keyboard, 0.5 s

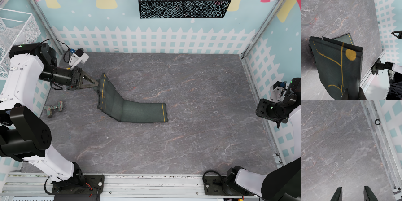R 469 627 305, 14 92 38, 94 0 -35, 32. L -209 536 377, 81 57 12, 58 -76 -29, 11. Camera 781, 1 87 50, 100 -1 0

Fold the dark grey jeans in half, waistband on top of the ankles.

L> a6 f5 w1 j1 x11
